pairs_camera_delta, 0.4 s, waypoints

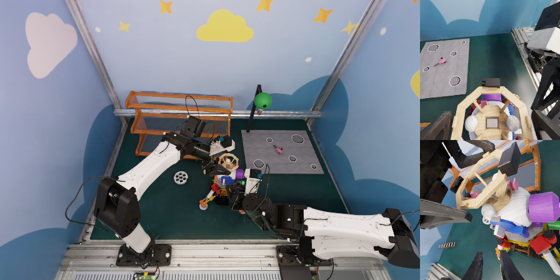R 76 177 719, -51 -33 79, 77 24 59, 19. L 67 82 736, 86 38 35, -9 78 -62, 92. Camera 882, 2 -64 -77

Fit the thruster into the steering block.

R: position x=+0 y=+0 z=+0 grip=+1 | L: position x=-25 y=+2 z=-9 rotation rx=-2.3 ry=+0.0 rz=+2.2 grip=+1
